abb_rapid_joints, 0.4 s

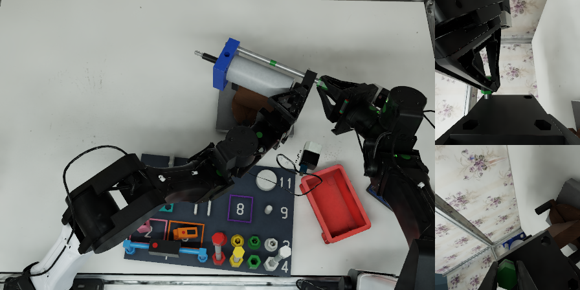R joints -5 82 40 18 -37 101, 400 -240 184, 78 54 -31, -48 20 -86, 18. L joints -55 131 74 56 -11 90, 374 -187 154, 71 -70 0, 1 1 -100, 79. Camera -23 -23 990, 34 0 -94, 1 -100 1
T_ROB_R: MoveAbsJ [-4.9,82.0,39.8,17.7,-37.3,100.7], vmax, fine, tool0;
T_ROB_R: g_MoveTo 18.0;
T_ROB_L: MoveAbsJ [-55.2,130.8,74.2,55.8,-11.0,90.2], vmax, fine, tool0;
T_ROB_L: g_MoveTo 79.0;

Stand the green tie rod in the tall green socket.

T_ROB_R: MoveAbsJ [-7.1,80.9,39.1,16.5,-39.2,99.1], vmax, fine, tool0;
T_ROB_R: g_MoveTo 0.0;
T_ROB_L: MoveAbsJ [-55.2,130.8,74.2,55.7,-11.0,90.2], vmax, fine, tool0;
T_ROB_L: g_MoveTo 37.8;
